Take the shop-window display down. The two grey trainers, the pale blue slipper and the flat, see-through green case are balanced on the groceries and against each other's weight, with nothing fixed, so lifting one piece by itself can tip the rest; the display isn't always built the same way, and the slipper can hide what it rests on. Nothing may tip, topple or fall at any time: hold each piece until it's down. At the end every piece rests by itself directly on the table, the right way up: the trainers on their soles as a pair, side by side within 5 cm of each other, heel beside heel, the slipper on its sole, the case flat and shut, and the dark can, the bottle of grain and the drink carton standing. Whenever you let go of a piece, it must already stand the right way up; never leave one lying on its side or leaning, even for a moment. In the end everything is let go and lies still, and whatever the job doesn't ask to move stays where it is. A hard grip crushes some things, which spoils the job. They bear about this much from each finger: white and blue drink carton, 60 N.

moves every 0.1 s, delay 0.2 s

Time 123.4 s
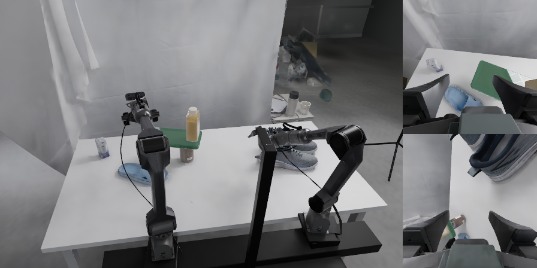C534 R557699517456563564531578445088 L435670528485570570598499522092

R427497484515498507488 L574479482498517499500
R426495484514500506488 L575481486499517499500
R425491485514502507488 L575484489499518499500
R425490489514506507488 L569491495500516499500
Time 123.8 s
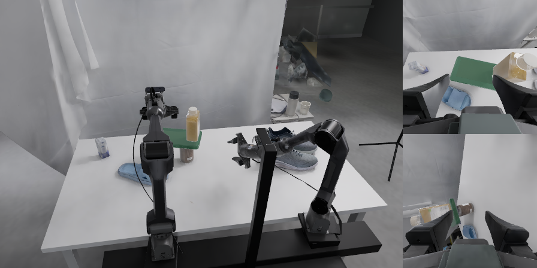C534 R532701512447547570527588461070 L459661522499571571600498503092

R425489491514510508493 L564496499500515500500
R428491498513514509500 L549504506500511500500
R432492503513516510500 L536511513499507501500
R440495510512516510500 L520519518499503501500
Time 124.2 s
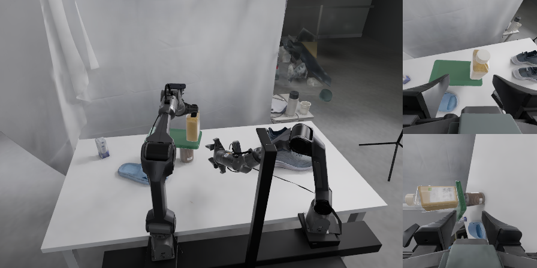C534 R506701508448533579519594474057 L482657520513570570599497484092

R447497515512516510500 L511522522
R455498519513514509500 L505516518
R459498520514511507500 L503513513
R470497517513508505500 L502509507
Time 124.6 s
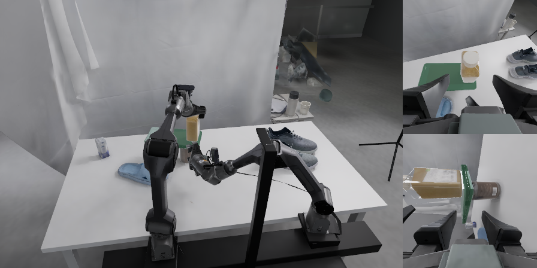C534 R484702511458516590506599485057 L489661525516571569598497481092

R479496512511505503500 L502507504
R490494507507503502500 L502507503
R496491504504502501500 L502507503
R499489502503501501500 L502507503
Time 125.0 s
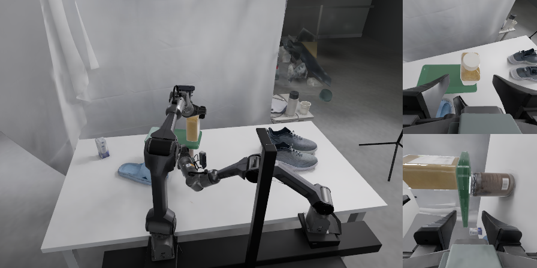C534 R474705516465503594501600497057 L489662526516570569598497481092

R500489502 L502506503
R500490502 L501506502
R500490502 L501504501
R500492502
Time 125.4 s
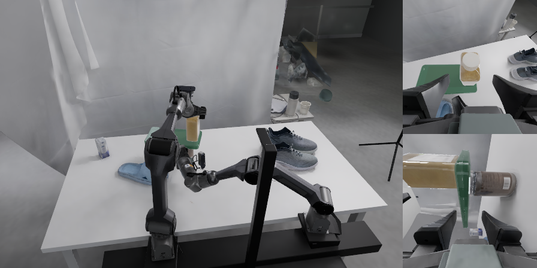C534 R473705516466502594500600498057 L489664527516570569598497480092

R500494501
R500497501
hold
hold
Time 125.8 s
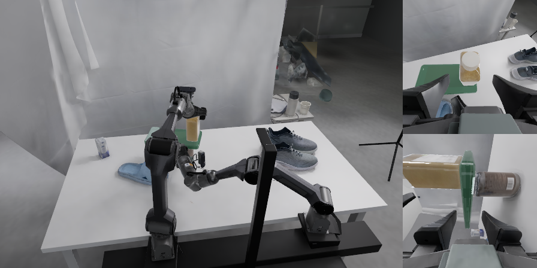C534 R473703517466500594500600500057 L490664527516571569598497480092

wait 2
R498499505
R496499509
R494500517499501500500
R491503521
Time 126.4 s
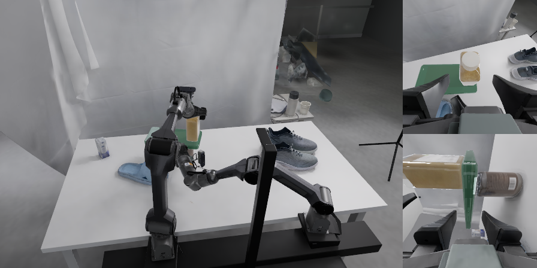C534 R473702518466499594499600501057 L490664527516571569598497480092

R490506523 L500500501
R490508523498499498500 L500501502
R491509516498499499500 L501507507
R493509509497498499500 L501511513
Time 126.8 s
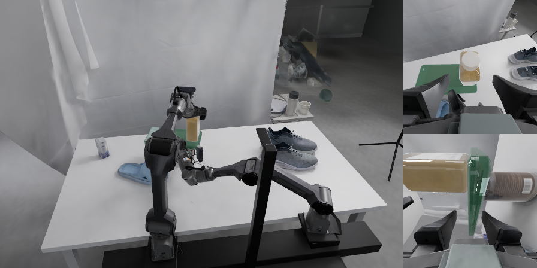C534 R471700526468497595498600502057 L490664527516571569598497480092

R494509503497498499492 L502517519
R495508499497498499492 L503520522
R496508499497498499485 L503517520
R496508499497498499485 L503513518
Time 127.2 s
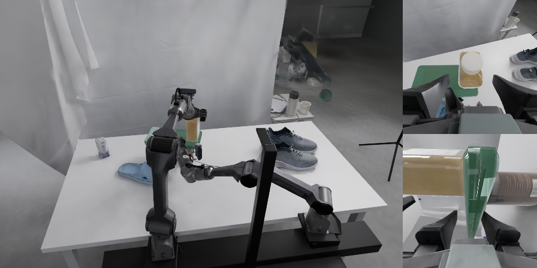C534 R470700528469498595499600502052 L490669531515571568598497481092

R496508498497498500485 L503506513
R497507499498498500485 L502501510
R498505499499499500485 L502498506503501501492
R499504499499500500485 L501495504502501501492
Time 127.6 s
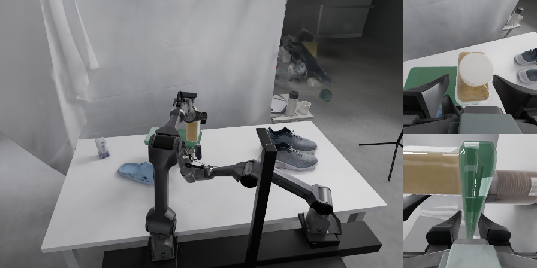C534 R470701528468499595499600501031 L491676536515572568598497481092

R500502500500500500487 L501495502502501500485
R500501499500500500492 L500496501501500500485
R500501499500500500492 L500496501501500500485
R500501500500500500492 L500496501501500500485
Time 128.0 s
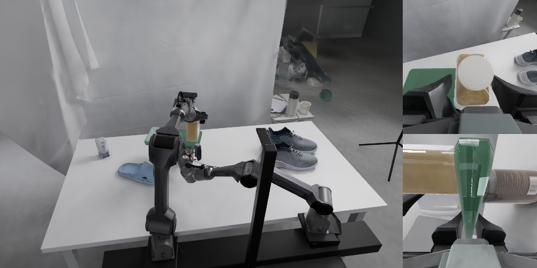C534 R469702528467500594499600500022 L491676537515571569598498481073

L500497501501501500485
L500497501501501500485
L500498500501500500485
L500498500501500500485
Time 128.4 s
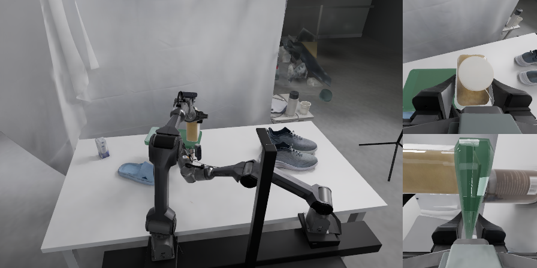C534 R469702528467500594499600500022 L491675537515571569598498481055

L500498500501500500485
L500498500500500500492
L500498500500500500492
L500498500500500500492
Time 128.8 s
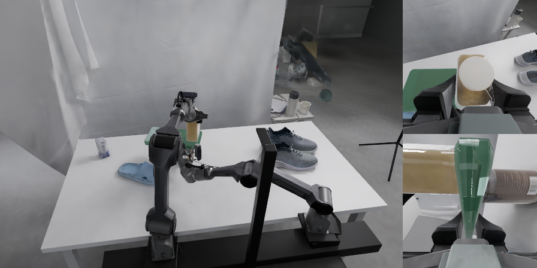C534 R469702528467500594499600500022 L491675537515571569598498481055

L500499500
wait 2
R500500499 L500494501501500500490
R500499499 L501489501
L500484501
L500478500
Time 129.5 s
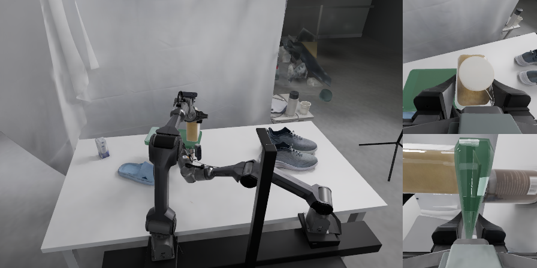C534 R469702528467500594499600500022 L491675537515571569598498481055

L494471500503498499490
L489465501505497499490
L475461503506496499490
L462462504506495500490
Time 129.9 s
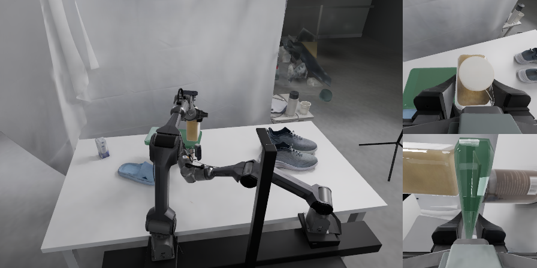C534 R469702528467500594500600500022 L491673537515574566598498480054

L446466505505494500490
L439470505505494499490
L435475504505495499490
L433478504505495499490
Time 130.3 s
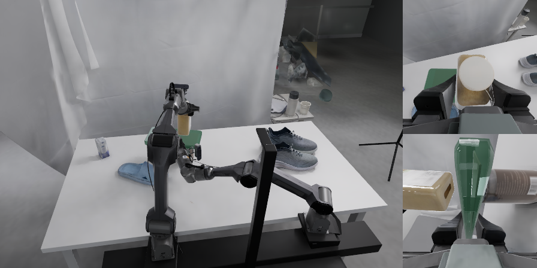C534 R469702528467500594500600500022 L478666538510573567599499486054

L433481504505495499490
L433482504505495499490
L434486505505495499490
R500499501 L434489505505495499490
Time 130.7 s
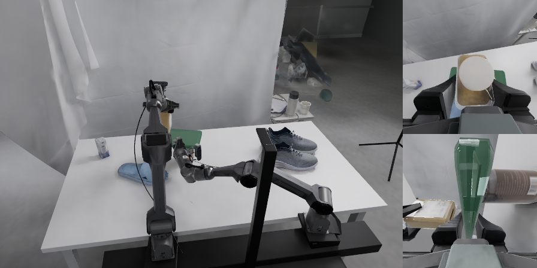C534 R469702528467500594500600500022 L455665540506574567600499492054

R500494500 L435494505505495499490
R500490500 L436499505505494500490
R503483497500498500490 L440507505505493500490
R505476493 L443514506506493500490
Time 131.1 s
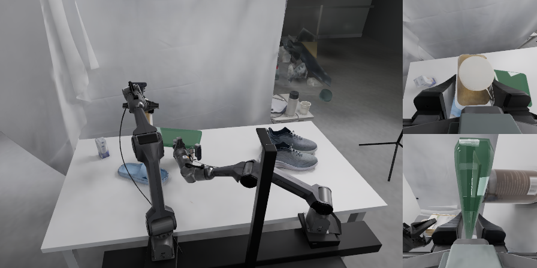C534 R469702528467500594500600500022 L432667541502574567600499498054

R511471486501495501490 L451523509506492500490
R515467479502494502490 L456530512507491500490
R521465472503492503490 L467538512507490500490
R524463466504491503490 L474543512507490500490
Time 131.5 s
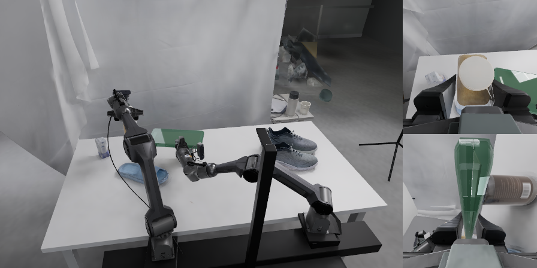C534 R473701526466505594502600496022 L414679542497575566600499505054

R526464464505491504490 L483538511507491501490
R527466464506492504490 L487531510507492501490
R532470463504491504490 L491522509508493501490
R537474461501489504490 L494515508508494501490
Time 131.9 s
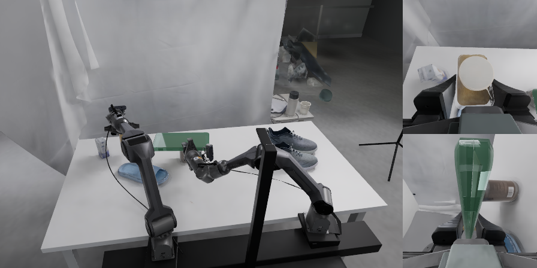C534 R482698515457507590504600494022 L406700544492576565599498514054

R541482463495487504490 L496506508508495501490
R541489467491486504490 L497500508507496502490
R539502477486486502490 L498494507506497502490
R537513485483486500490 L499495505505498501490
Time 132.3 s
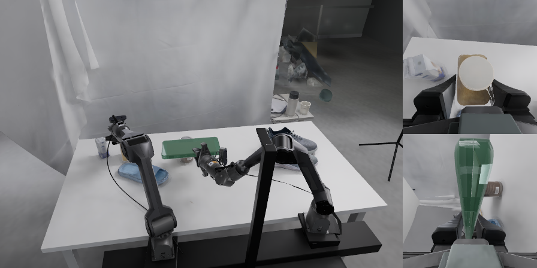C534 R495697502446513583505599488022 L405711544489574566598498518054

R534525497483488499490 L499496504504498500490
R531533505485490498490 L499497503504499500490
R521533508490492500490 L499496502503499500490
R512530508494493501490 L499496502
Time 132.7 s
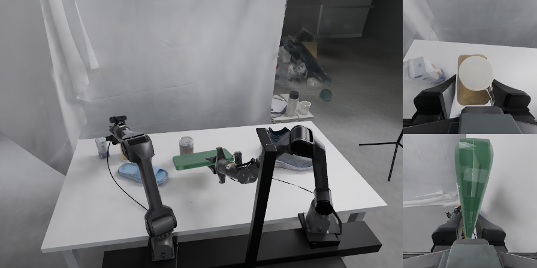C534 R509706496437533570510594466022 L404711545487572568598499519054

R501520506499495503490 L500496501
R496514505502497504490 L500496501
R493503506505498505490 L499496501
R495504504505498503490 L499496501
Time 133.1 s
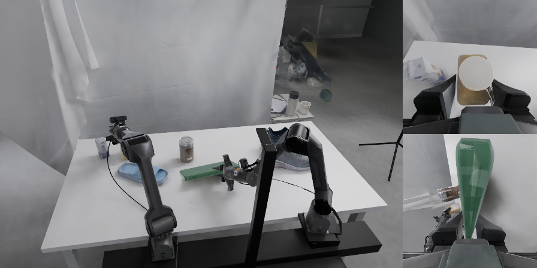C534 R516720497434542562515588456022 L404711546487572569598499519054

R497504503501499501514 L500496501
R499506501498500500500 L500496500
R500509498494500498500 L500497500
R500510496491499497495 L500497500
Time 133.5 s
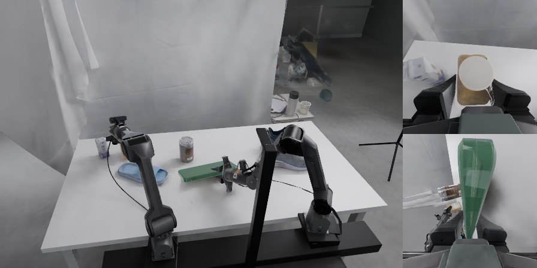C534 R515722498432540562513589457034 L404711546487571569598499520054

R501511494488499496500 L500497500
R500508494487499496500 L500497500
R499509493486499495506 L500497500
R500515492483500494506 L500497500
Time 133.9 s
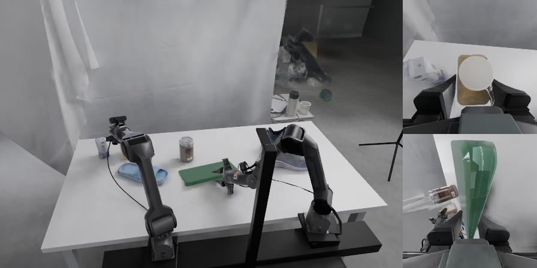C534 R516725496434548557516584449031 L404711546487571569598499520054

R500514493486500495500 L500497500
R499508496490500497500 L500498500
R500507497493500497500
R500507498495500497500 L500498500
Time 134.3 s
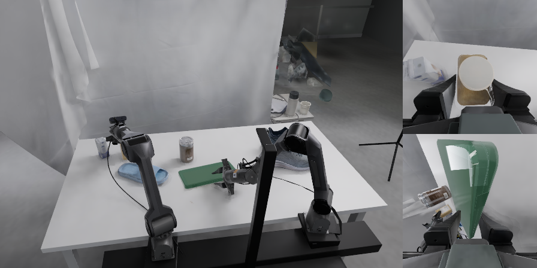C534 R516728494435557550519576438038 L404711546487571569598499520054

R500507498496500497500 L500498500
R501507498496500497500
R501507498496500497500
R501507498497500498500
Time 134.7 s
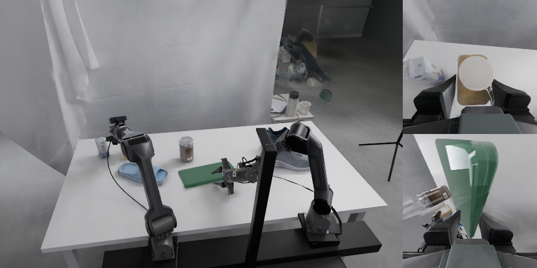C534 R516727494435558550519575437038 L404711546487571569598499520054

R501507498497500498500
R502507499
R502507499
R502506499
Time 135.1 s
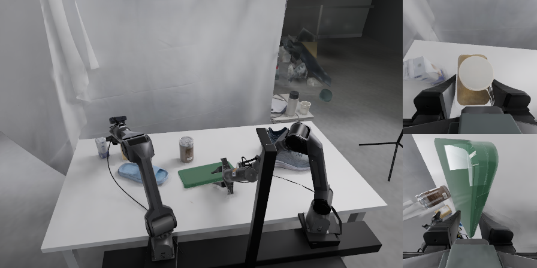C534 R515727494436559549519574435039 L404711546487571569598499520054

R502505499
R502505499
R502505499 L500500501
R502504499 L500502501
R502504499 L500502501500500500537
R502504499 L500502500500500500537
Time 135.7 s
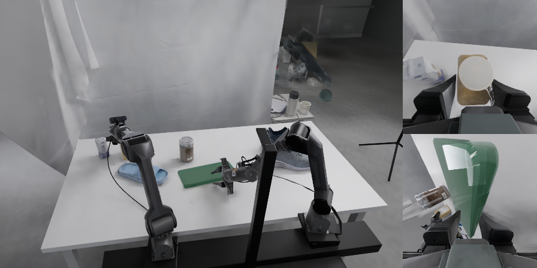C534 R515728494436559548519574435039 L404711546487571569598499520054

R502504499 L500504500500500499526
R502504499 L501516498497500498507
R502503499 L502523497495500498500
R502503499 L502523496495500498500
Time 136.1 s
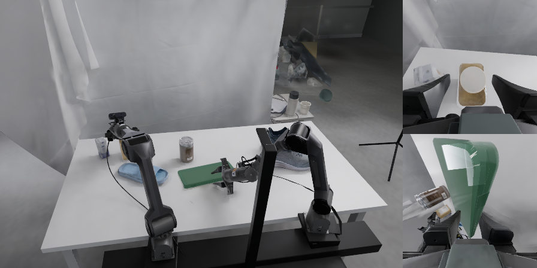C534 R515728494436560548519573435039 L404705547485567573598500521090

R501503499 L501522496495500498500
R503502498500500499508 L502518493495501498500
R504501496500500499508 L504513489495501498500
R507493491501500500505 L506498482497501499500
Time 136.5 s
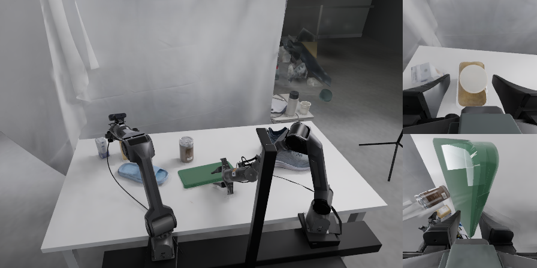C534 R515729494436561548520573434040 L404707547485568571598499521090

R511491485 L508485476
R513480482 L508469471
R513469483503498501500 L507461469
R513457485504498501500 L506456471
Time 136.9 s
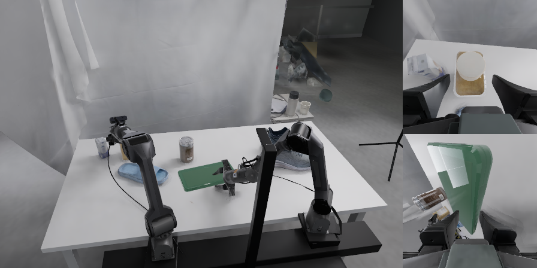C534 R518729491438563547520570432046 L406707542487571569598499520090

R510445489506499504500 L505455474
R510439493508499506500 L504458478
R513442495508500506500 L503461481
R514450496507500505500 L502469486
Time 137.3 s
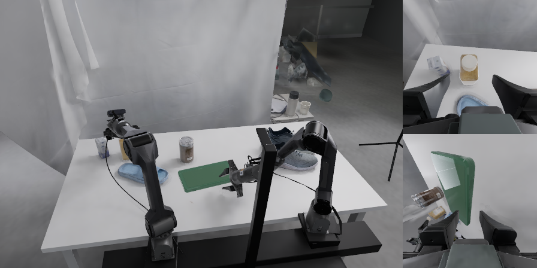C534 R525723483441568543524566429046 L408693534487570570598499519090

R514455498507500505500 L501478489
R510463501508500505500 L500487493
R508469504508500504500 L500493495
R504475507508501504500 L499495496
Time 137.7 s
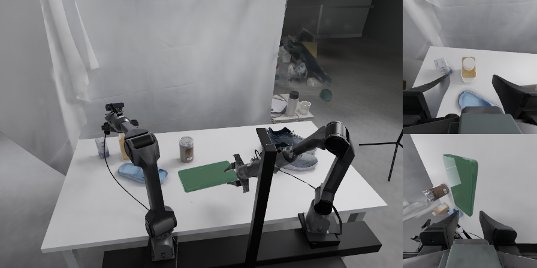C534 R529712479439567542523566429046 L409685530487571570598499519090

R502478509508501503500 L499495497
R501480510508502503500 L499495497
R501481510508501503500 L499495497
R500480510508502504500 L499495497
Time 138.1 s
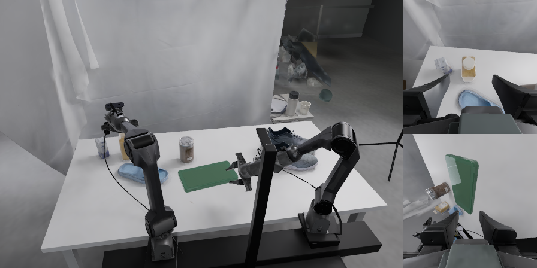C534 R531710478439567542524566429046 L409684530487571569598498519090

R500480511508502504500 L499496498
R500483511507502503500
R501489509506501502500
R500493506504501501500
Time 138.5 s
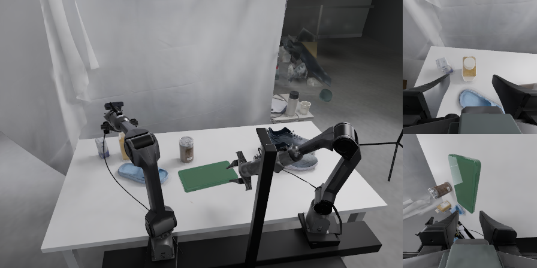C534 R531707478437565544522568431046 L408683529487571569598499519090

R500496503
hold
hold
hold
